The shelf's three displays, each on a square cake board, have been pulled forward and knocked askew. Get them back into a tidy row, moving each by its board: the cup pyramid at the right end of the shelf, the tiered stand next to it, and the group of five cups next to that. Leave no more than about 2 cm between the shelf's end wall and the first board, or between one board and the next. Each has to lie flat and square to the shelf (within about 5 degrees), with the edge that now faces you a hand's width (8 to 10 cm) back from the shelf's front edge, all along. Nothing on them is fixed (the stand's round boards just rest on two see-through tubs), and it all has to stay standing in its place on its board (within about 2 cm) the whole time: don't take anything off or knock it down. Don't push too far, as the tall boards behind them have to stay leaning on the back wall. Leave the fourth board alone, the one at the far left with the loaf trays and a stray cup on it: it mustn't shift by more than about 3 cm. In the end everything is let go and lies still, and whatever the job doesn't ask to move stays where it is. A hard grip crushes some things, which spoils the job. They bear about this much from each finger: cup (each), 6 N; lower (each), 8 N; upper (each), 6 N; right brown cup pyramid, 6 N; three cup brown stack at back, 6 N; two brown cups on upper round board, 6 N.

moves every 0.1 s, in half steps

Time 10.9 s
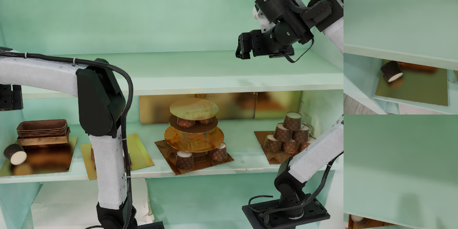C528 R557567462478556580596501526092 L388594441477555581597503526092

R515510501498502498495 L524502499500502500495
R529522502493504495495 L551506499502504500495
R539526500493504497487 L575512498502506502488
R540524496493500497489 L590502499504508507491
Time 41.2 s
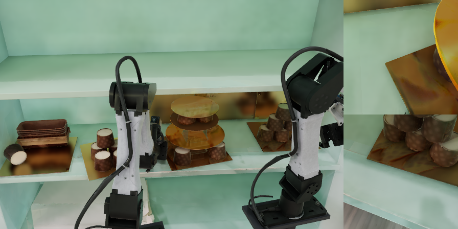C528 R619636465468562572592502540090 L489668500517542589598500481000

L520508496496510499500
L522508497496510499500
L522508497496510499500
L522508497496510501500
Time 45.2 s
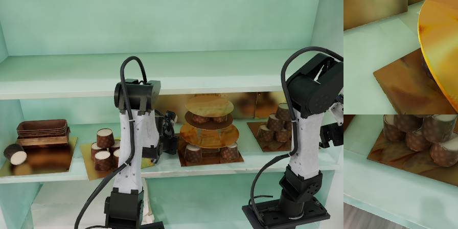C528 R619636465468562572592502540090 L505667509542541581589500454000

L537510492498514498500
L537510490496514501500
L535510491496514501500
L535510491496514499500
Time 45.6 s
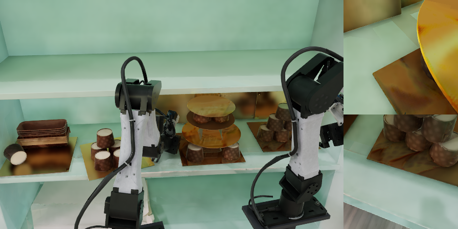C528 R619636465468562572592502540090 L506667510544541580587500451000

L535510491496514499500
L535510491496512499500
L532510489498512500500
L528510488498510500500
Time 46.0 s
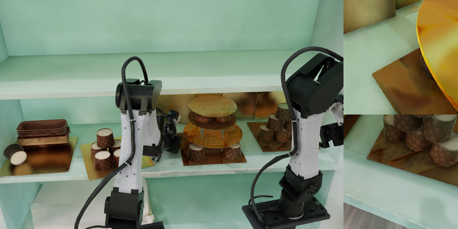C528 R619636465468562572592502540090 L508667511546541579586500449000

L526510486496510501500
L526510486496508499500
L526510486496508499500
L524510487496508499500
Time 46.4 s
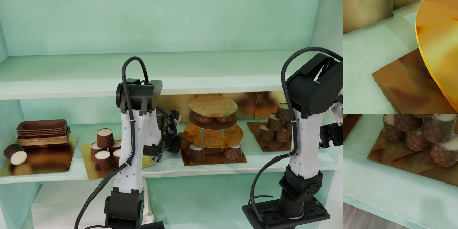C528 R619636465468562572592502540090 L509667511547541578585500448000

L522510487496506499500
L514510489496504499500
L509510492
L505510493
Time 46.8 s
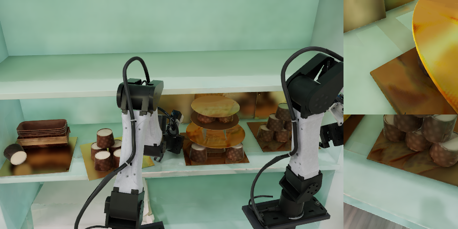C528 R619636465468562572592502540090 L510667510549541577585500447000

L505510493
L494504491
L483498489
L480486482
L475476477
L471470459498500500514
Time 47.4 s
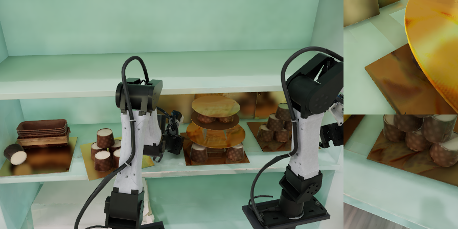C528 R619636465468562572592501540090 L511667507551543574583498444002

L469464449500498502507
L472458436503496503514
L477450431505496503509
L483442432507494503507
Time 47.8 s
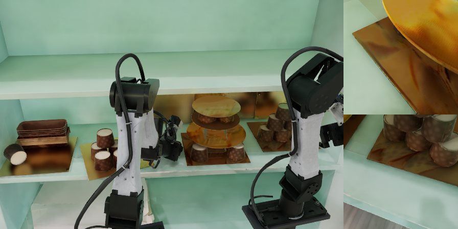C528 R619636465468562572592501540090 L509667494552548570582495443018

L489434437511494502517
L497426439513494503517
L499424445515492503508
L491434475516488501500
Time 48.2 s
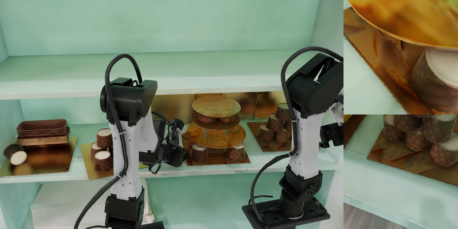C528 R619636465468562572592501540091 L512663480554551567579495439035

L490444482515488501523
L489454478511486502523
L493450475513488501511
L493446485514488499500
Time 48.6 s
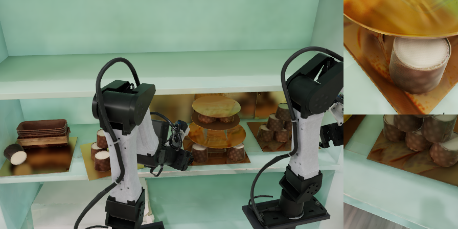C528 R619636465468562572592501540091 L513661473554553566579496439057

L485454499514486499500
L488460501512486499524
L488464501512488499524
L490464500512488499511
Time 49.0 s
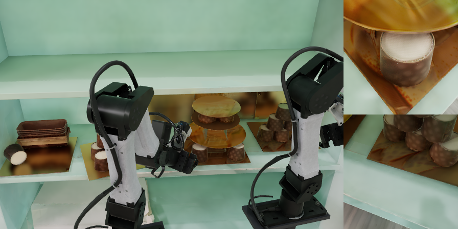C528 R619636465468562572592501540091 L514660470554554565579496438081

L490464502512488499500
L491464504512488499500
L491464506512488499511
L491466506512488499511
